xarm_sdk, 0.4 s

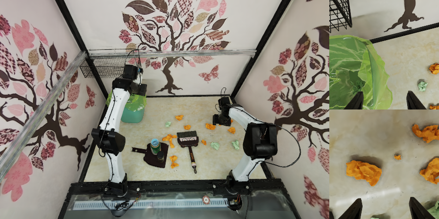R 381 -326 96, 24 -12 -96, -18 -98 7, 63. L 497 202 328, 67 -14 -73, -27 -96 -6, 55. Camera -125 56 888, 63 0 -77, -2 -100 -1
right.set_servo_cartesian([381.3, -326.1, 96.0, 175.7, -14.8, -9.4])
right.set_gripper_position(581)
left.set_servo_cartesian([496.6, 202.1, 327.7, -174.9, -42.8, -19.1])
left.set_gripper_position(510)

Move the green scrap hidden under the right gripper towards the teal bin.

right.set_servo_cartesian([284.7, -411.2, 95.8, 179.3, -14.3, -7.1])
right.set_gripper_position(651)
left.set_servo_cartesian([454.4, 95.2, 265.4, -178.8, -33.2, -27.9])
left.set_gripper_position(667)
